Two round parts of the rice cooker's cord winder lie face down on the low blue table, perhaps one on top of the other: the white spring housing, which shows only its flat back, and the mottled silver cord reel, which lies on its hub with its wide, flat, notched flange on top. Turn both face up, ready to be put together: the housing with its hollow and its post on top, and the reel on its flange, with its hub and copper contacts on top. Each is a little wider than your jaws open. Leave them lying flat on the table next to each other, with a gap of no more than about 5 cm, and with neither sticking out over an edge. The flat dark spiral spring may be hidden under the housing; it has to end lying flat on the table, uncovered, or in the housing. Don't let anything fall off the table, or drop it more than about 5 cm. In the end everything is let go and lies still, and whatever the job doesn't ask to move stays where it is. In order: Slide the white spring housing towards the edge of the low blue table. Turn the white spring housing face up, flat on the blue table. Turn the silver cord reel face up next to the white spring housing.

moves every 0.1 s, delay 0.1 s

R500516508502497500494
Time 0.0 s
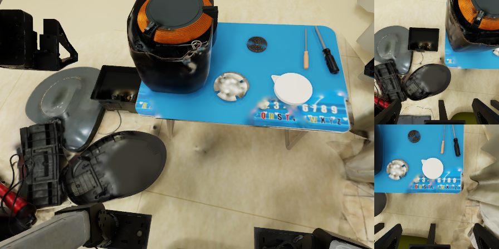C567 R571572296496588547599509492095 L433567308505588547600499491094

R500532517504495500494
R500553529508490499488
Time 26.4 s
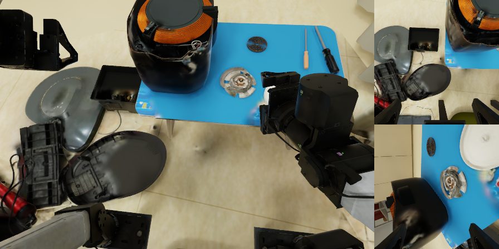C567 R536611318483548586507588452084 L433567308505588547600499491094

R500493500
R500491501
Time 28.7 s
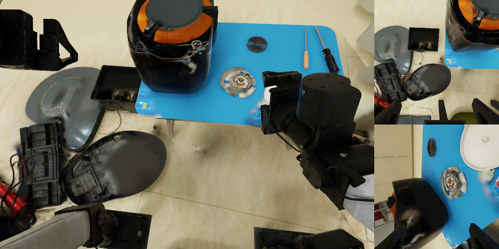C567 R537609318483547587507588454084 L433567308505588547600499491094

done
